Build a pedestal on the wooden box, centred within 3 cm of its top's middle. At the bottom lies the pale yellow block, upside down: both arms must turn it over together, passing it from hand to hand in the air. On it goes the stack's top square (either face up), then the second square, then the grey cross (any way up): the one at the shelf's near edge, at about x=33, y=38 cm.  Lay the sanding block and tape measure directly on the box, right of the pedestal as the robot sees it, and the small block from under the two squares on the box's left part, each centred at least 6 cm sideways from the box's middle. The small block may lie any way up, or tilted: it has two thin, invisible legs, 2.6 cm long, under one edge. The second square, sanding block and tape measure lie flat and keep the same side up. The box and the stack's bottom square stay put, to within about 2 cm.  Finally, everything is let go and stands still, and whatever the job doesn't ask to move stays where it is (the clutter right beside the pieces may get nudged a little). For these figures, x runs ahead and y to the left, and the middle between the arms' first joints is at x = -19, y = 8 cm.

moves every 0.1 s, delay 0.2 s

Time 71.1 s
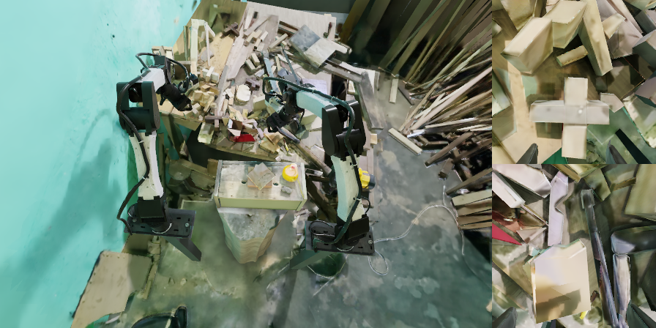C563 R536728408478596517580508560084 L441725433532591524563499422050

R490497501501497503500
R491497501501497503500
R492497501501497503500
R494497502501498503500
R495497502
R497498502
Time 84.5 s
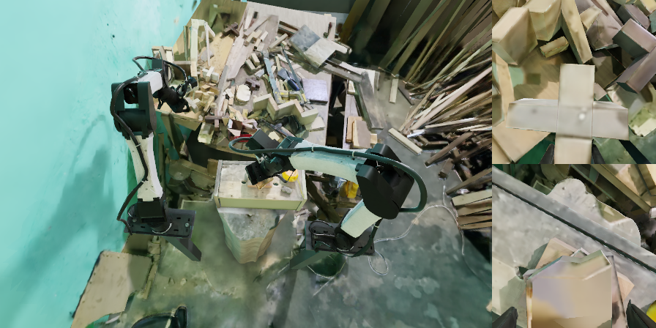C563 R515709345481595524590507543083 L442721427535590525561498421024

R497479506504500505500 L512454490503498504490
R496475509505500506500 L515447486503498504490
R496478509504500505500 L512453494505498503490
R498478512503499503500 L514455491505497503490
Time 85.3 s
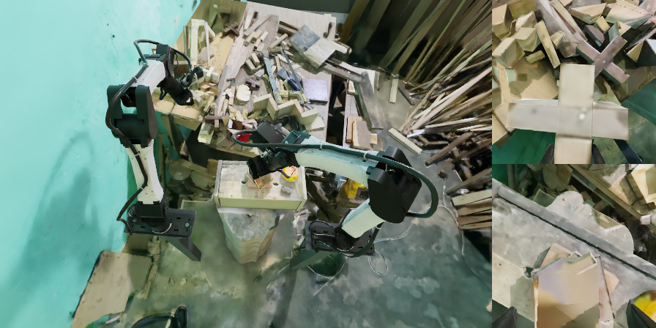C563 R516702348479594527590508542083 L450701419532592523561499421024

R505494530500494501500 L525480460499496504490
R501499520499494500500 L515488470498496503490
R502503519499493499479 L514492470499496503490
R502502522499492500479 L517495467499496504490
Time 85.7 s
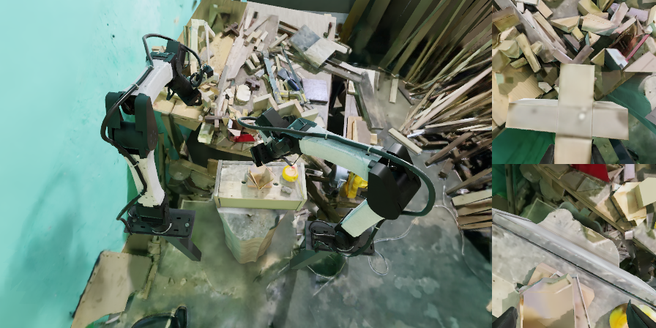C563 R519698357479593529590507542083 L460692410530592524561501421024

R505503530499493500490 L523495460499496504490
R502502521499493500500 L518492472501496503490
R502503521499493500500 L515492473501495503490
R502503523499492500500 L516495470501495503490
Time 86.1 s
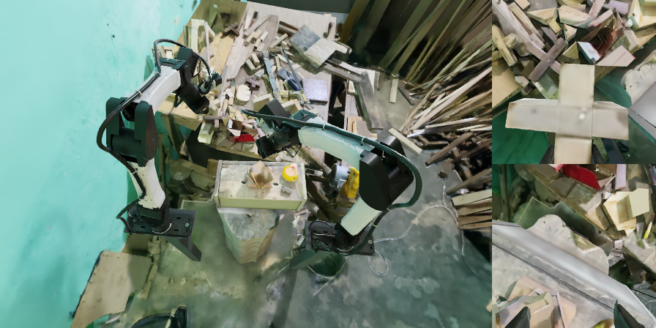C563 R521700365480594528589506545063 L467692400528594520561499421024

R505505530499493500500 L521497464500496504490
R503504521499493501500 L516495473501496503490
R503504521499493501500 L514495474502495503490
R503504524499492501500 L515497469501495503490
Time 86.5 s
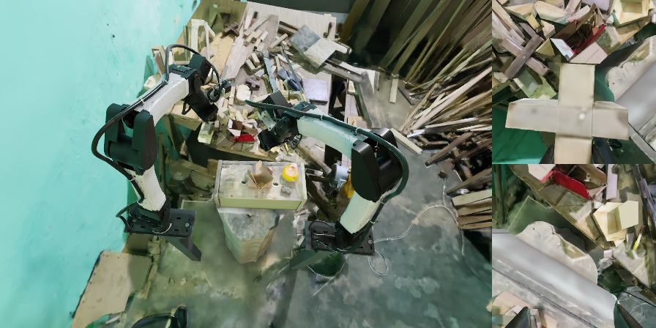C563 R524702372481595526587504548063 L474692391525595519562499421024

R505506530499493500500 L520497463501495503490
R503505521498494500500 L514495474502495502490
R502505521499493500500 L512496474501494502490
R502505524499493501500 L514497471501494503490
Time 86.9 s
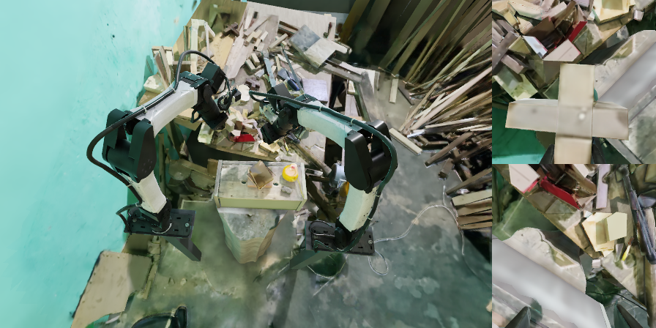C563 R527704380482595525586503551063 L482692382524596518562499421024

R505507531499493501500 L519498463500495504490
R505507521499494501500 L511498471501495503490
R504508521499493501500 L509498472501494503490
R503508523499493501500 L511499470501494504490
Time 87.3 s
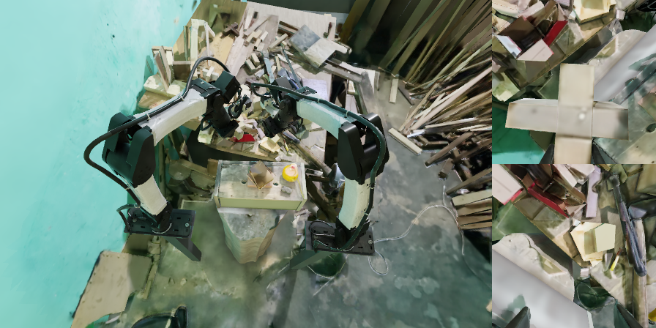C563 R529706388483596524584502554063 L490691374522596517562499422024

R504511529499493501500 L517498463500495504490
R504510520499494501500 L509498473501495503490
R503512518499494501500 L509499476502494502490
R502512520499494501500 L512500473502494502490
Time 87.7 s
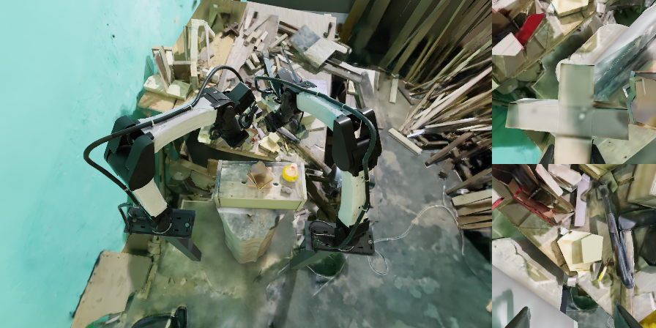C563 R531709395483596523582501557063 L497692364520597514563499422024

R504516525499494501500 L517501466501495503490
R504514517498495501500 L510501475501495503490
R502519511498496501500 L509506478502494502490
R499522509499496502500 L512510479503494502490
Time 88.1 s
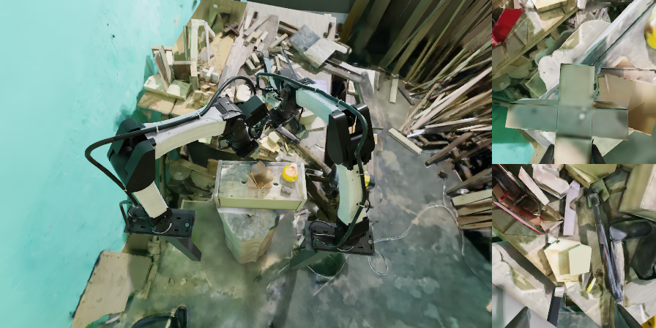C563 R533713402484596523580499560063 L503692355519597513563498423024

R498524508499496502500 L514513477502496502490
R499526507499497503500 L510519481502496503490
R499526505499498503500 L504522487502495503490
R500525502498498503500 L500521490503496503490
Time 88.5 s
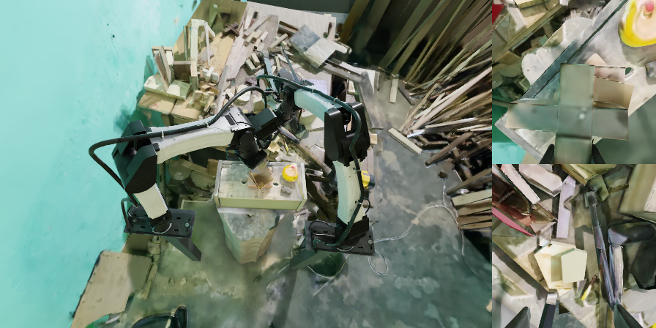C563 R534719404485596521579499562063 L509693347519597513564498423024

R500527496497498502500 L498519492503496503490
R501528493496498501500 L497515494503497503490
R501526492495498501500 L496514496503497503490
R501524493496498501500 L496513496503498503490
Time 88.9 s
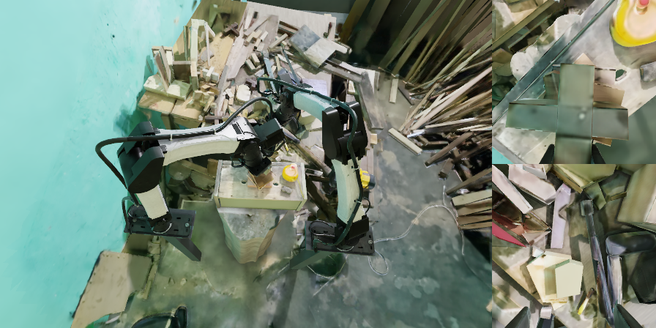C563 R533723407483596524579498562063 L512698344518597513566498425024

R500520494496498502500 L495511497503498503490
R500520494496498502500 L496511497503498503490
R501521494496498502500 L496511497503498502490
R501522494497498502500 L496512497503498502490
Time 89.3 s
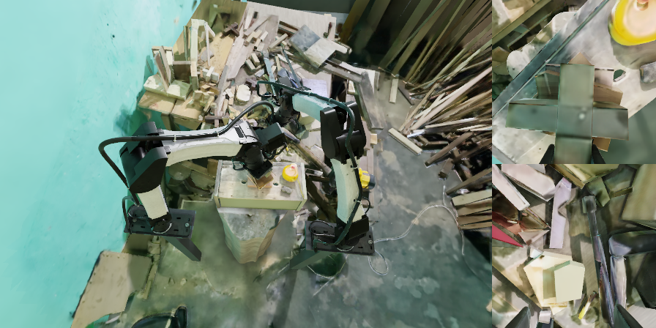C563 R533726407484596523578498562063 L513700343517598513566498425024

R501520493496498501500 L494510497503499503490
R501517492496498501500 L494508498503499503490
R501515493496498501500 L494507499503499503490
R501513493496499502500 L494507499503499502490
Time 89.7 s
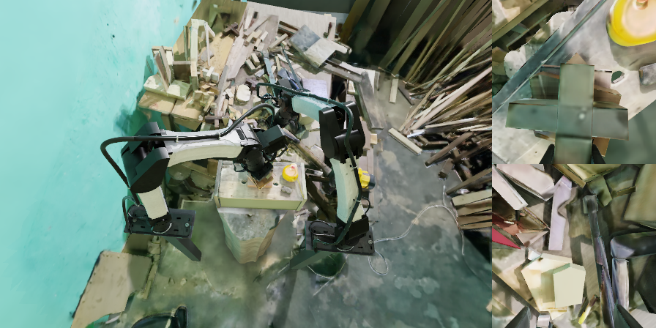C563 R533728407483596523578498562063 L513701342518597514567498425024

R501513494496499502500 L494507499503499502490
R501513494496499502500 L494506499503499502490
R501512494497499501500 L495503500502499502490
R500508496 L497500501
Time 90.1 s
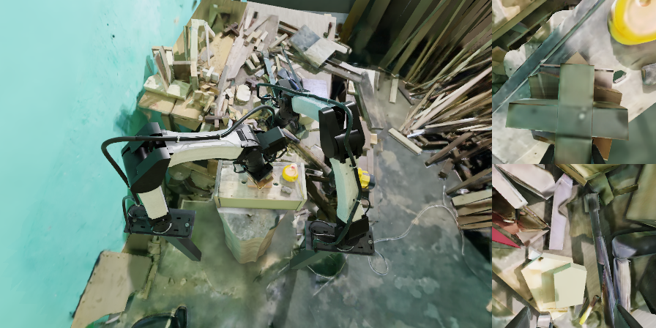C563 R533729406483596522578499562063 L513703342517598514566500425024

R499503499 L497500501
L498500500
L498500500
L498500500
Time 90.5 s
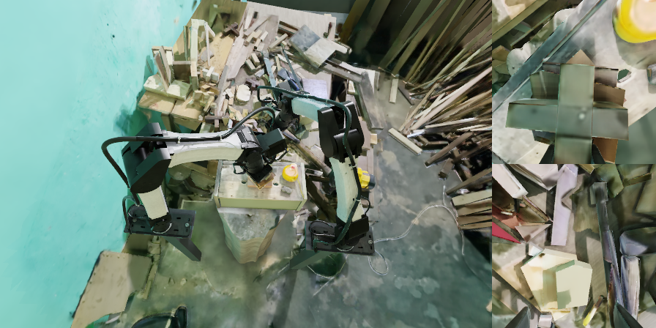C563 R534732405482596520578501563063 L512703342516598516567501426024

L498500500
L498500500
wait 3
R501509500500502500500 L499499499
R502519499501504500500 L499498499
R504528496500505500500 L500498499
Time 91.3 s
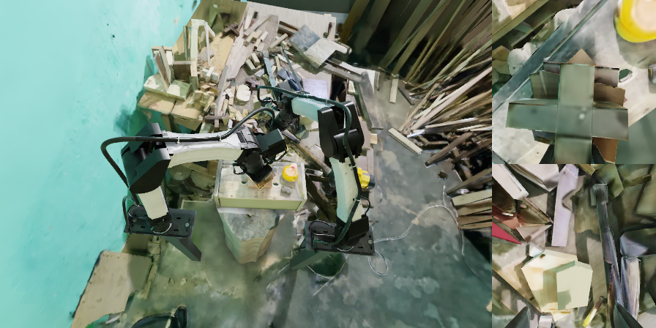C563 R533732405482596521578501563063 L512703342516597516567502426024

R505533492498505499500 L500498500
R504527494498505499500 L500498500
R504519496499504499500 L500498500
R503510498500503499500 L500498500
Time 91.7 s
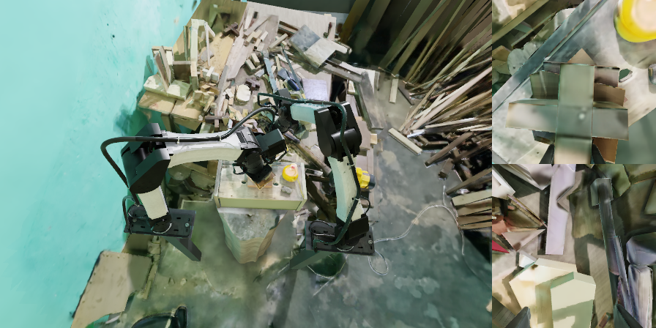C563 R533740405481596523579501561063 L512703342515597516567502426024

R503505499 L501498500
R503503499 L501498500500500499526
R503503499 L501498500500500499526
R503502499 L501498500500500499517
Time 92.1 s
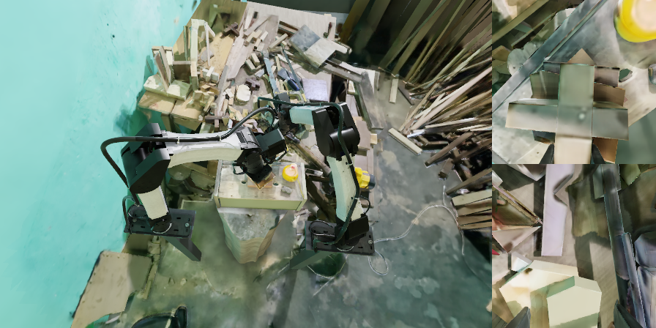C563 R534743405481595523579501561063 L512703342515598516567502426028

R503502499 L502498500
R503502499 L502498500
R502501499 L501498500
L501498500
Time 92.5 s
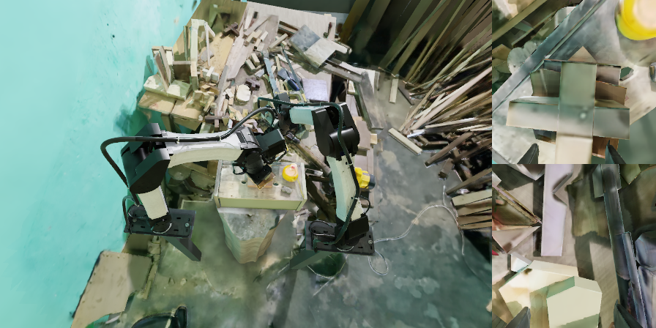C563 R534744405481596523580502560063 L512703342515598516567502426049

hold
hold
hold
R500500499500500500470
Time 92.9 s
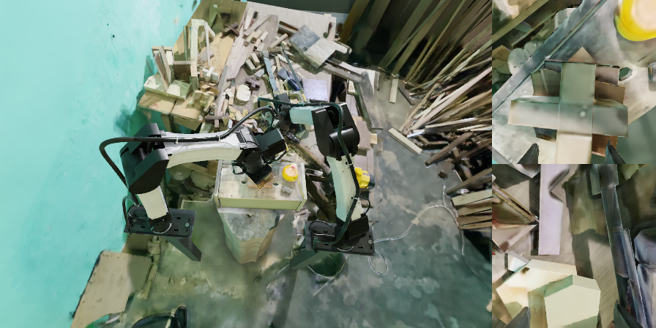C563 R534744405482596523581501559063 L512703342515597516567502426049

R499500500500500500470
R499500500500500500486
hold
hold
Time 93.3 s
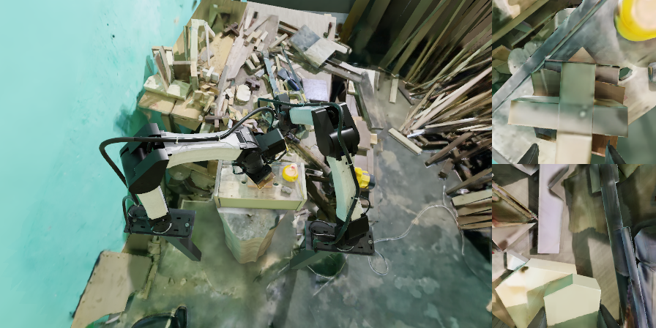C563 R534744404482596523581501559037 L512703342515597516567502426049

hold
R499495501501499501506
R499491502
R499483503502500501500
R498476504503500501500
R498474504503500501500
R497469506504500502500
R497465507505499502500
R496463509506499503500
R496463510507499503500
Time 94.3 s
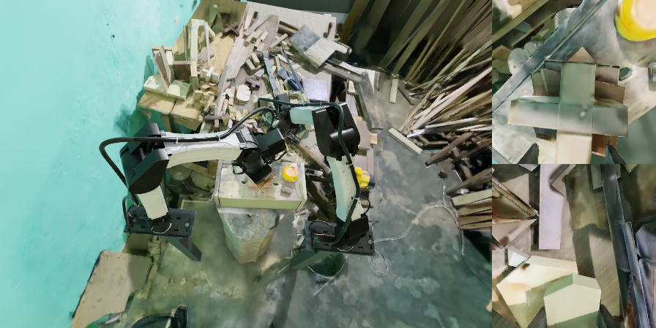C563 R535744403483596521581502559037 L512703342515597516567502426049

R496464509506499502500
R497466508506499502500
R497466508506500502500
R497468508506499502500
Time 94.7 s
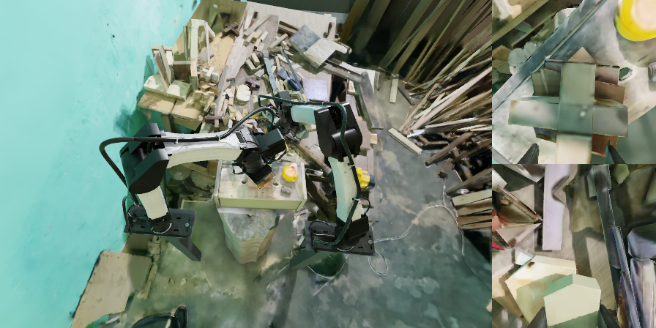C563 R534740404482596523581501559037 L512703342516597516567502426049

R497471507505499502500
R497474506505499502500
R497475506504499502500
R497475506504499502500
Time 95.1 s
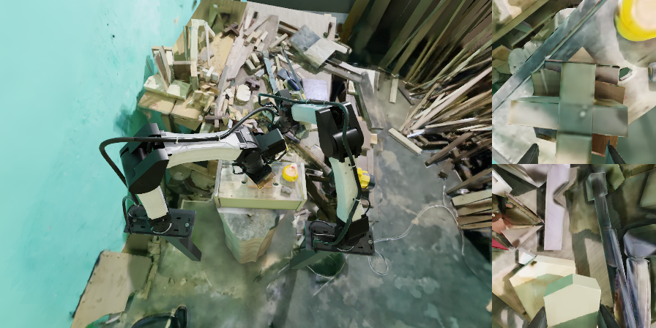C563 R534738405482595524581501559037 L512703342516597516567502426049

R497475506505499502500
R497477508505500502500
R498485505503500501500
R499495502
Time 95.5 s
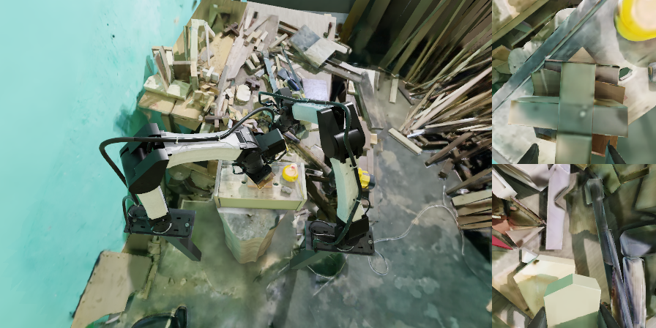C563 R534734405481595526581500559037 L512703342516597516567502426049

hold
hold
hold
L501496500501500499500
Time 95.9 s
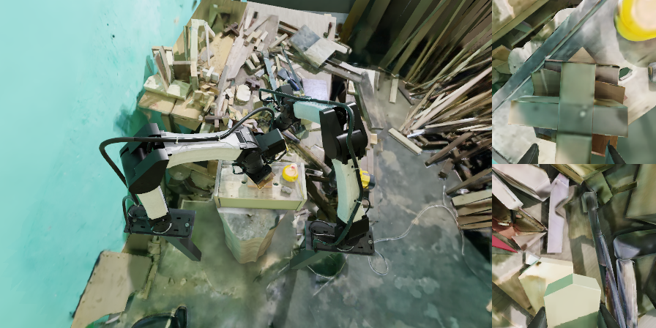C563 R534732406480594527581500559037 L512703342516597516567502426049

L502492500501500498500
L503483501502500495500
L504475502503499492500
R494484498501499499500 L496464503503499493500
R489469494 L489458504502500495500
R485456494504499497500 L478464506502500497540
R480444499508498496500 L474471511503500496540
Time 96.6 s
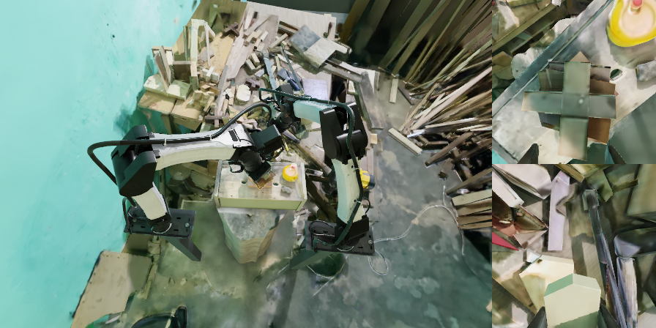C563 R534731405482595525581500559037 L511696342520596518567500426049

R481442500510498495500 L467479511503501497520
R488458501508499496500 L471491506
R490465495507500495500 L468499504
R488467489506500494500 L465502504500503502500
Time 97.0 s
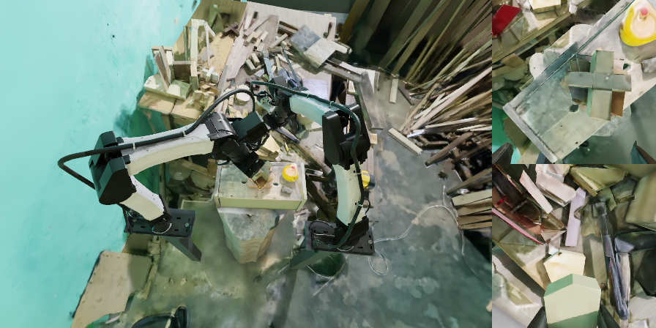C563 R528716402484595528578494562037 L502686345525594522569499428090

R483461485507499493500 L458501505501502501500
R484464491508500495500 L469499502
R484466488508500495500 L469499502501503501500
R485472482507501494500 L465502503500503502500
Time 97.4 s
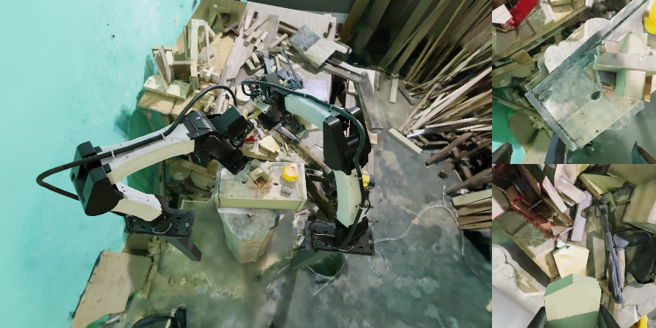C563 R523708397490595531575486565037 L491685347525594524570499429090

R482474475507500493500 L458502505500503502500
R484478481507501495500 L470501502500504501500
R486483478507501495500 L472501501500505501500
R487490474507502494500 L468502501500505501500
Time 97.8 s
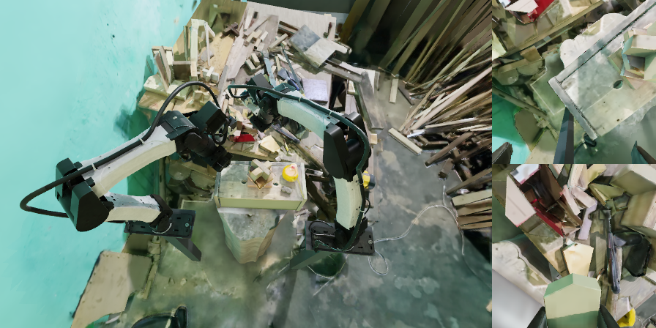C563 R517700391495593536571478567037 L479684349526593527572500430090

R486494466506501492500 L461502503500504501500
R491499470504501493500 L472501501500505500500
R492503470504502492500 L474501500500507500500
R493505468505502492500 L470502500499507500500
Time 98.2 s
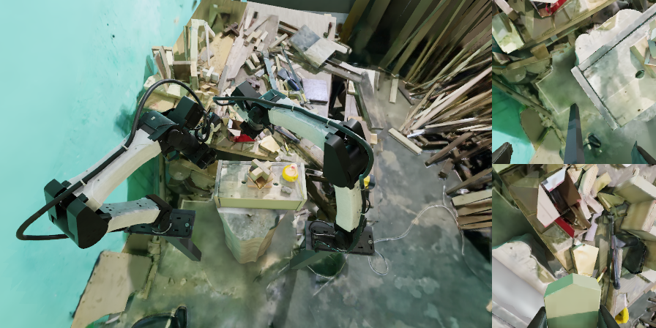C563 R509695382497591542568470567037 L467683352526592529573501432090

R491506464506502491500 L464501502500506500500
R493504470505502493500 L476501500500507500500
R494507472505502493500 L479502500500508499500
R493510471506503492500 L477502500499508499500
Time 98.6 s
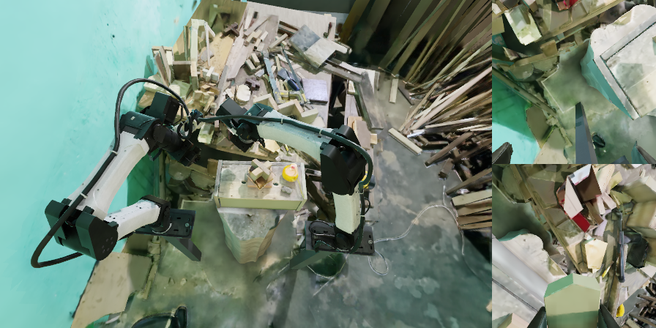C563 R503696372502589546564463568037 L456682353526592531574502433090

R491514467506502490500 L472501501499507499500
R493515473505502492500 L482500500500508499500
R494525477504503493500 L486498502501508498500
R495534480503503492500 L486497503501507498500
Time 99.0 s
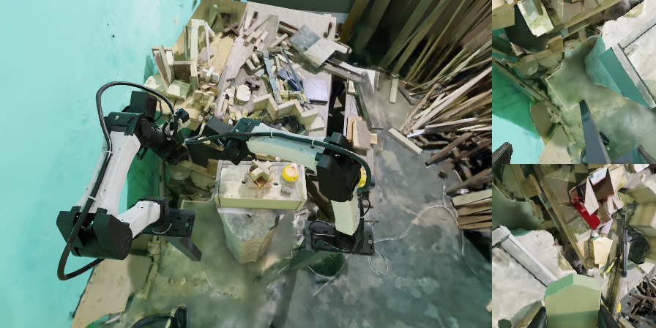C563 R497695361505586551560457567037 L446682354526592531574501433090

R497541479502503491500 L485496504500506498500
R500535483501502492500 L492495504501506499500
R502533487501503494500 L499493504502506499500
R502530491502503495500 L502493503502505499500
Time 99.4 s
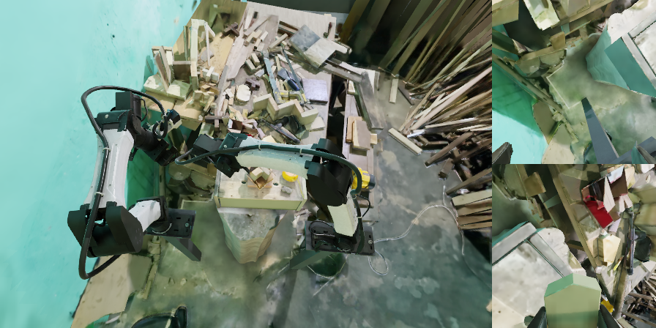C563 R492700354508584553559453566037 L440683354527592529573500432090

R503532492502503495500 L502493503501503498500
R504531491501502495500 L502493503501502498500
R505528493500502495500 L502493503
R505526494501502495500 L502495502
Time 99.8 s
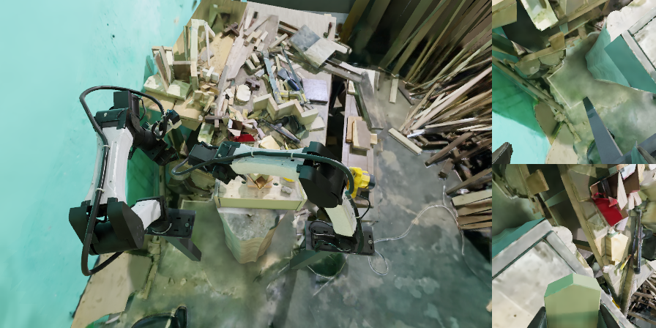C563 R490705351509584554559452565037 L439683354528592529571501429090

R504526494501502495500 L501497501
R505525494501501495500
R505525494501501495500
R506525495501501495500
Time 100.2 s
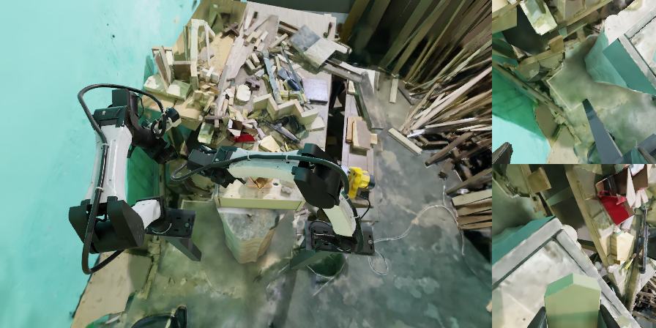C563 R489708350509584554559452565037 L440681355529591529570500428090

R506524495500502495500
R508523496500502495500
R508520497501501495500
R508518497501501495500
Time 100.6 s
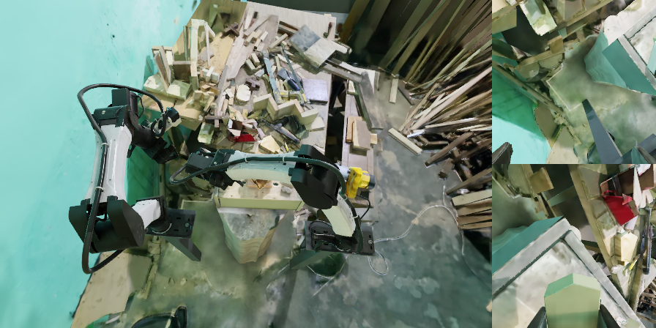C563 R488710349509584554560452564037 L440681355530591529570500428090

R508518497501501495500
R509518497501501495500
R508515498500501496500
R505509499
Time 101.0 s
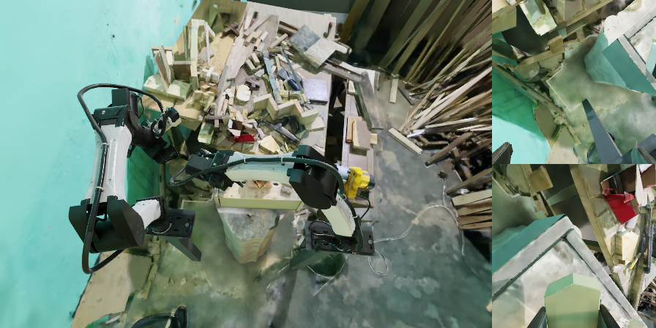C563 R489712348511584554559451564037 L440681355530591529570500428090

R501502500
hold
hold
hold
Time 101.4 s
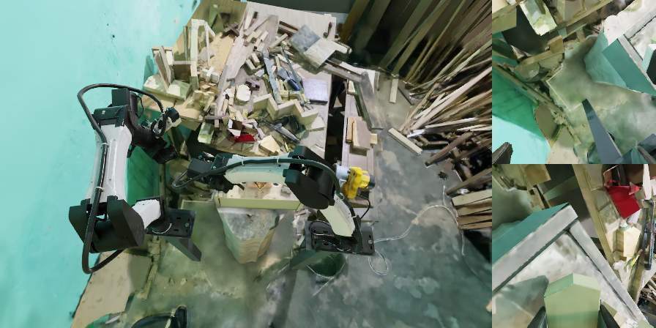C563 R491714348513583554558449563037 L440681355530591529570500428090

R500501500500499500518
R500501500500500500518
R501500499500499499510
hold
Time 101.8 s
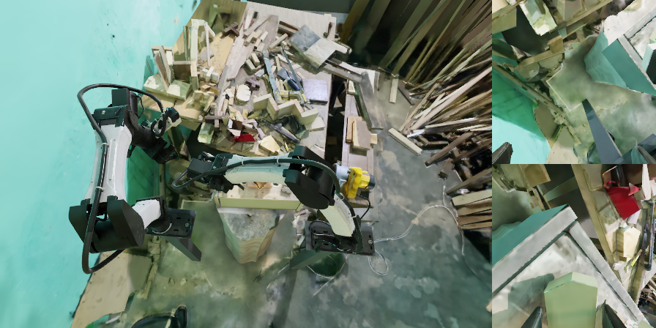C563 R490715348513583554559449563049 L440681355530591529570500428090

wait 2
R499496499
R497493497500499501500
R492485495501498504500
R489477493502497506500
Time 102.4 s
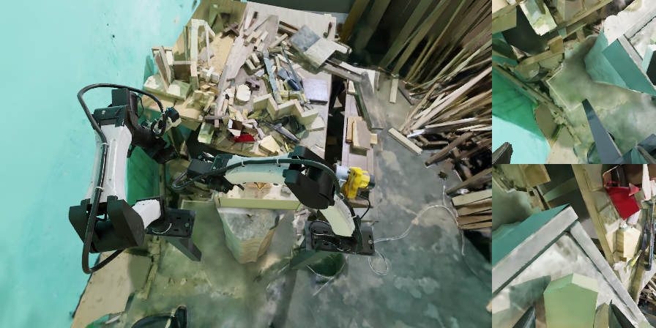C563 R490715348513583554558449563054 L440681355530591529570500428090

R491461495502498506500
R493445498502499506500
R495427502501501511500
R494415505500503516500
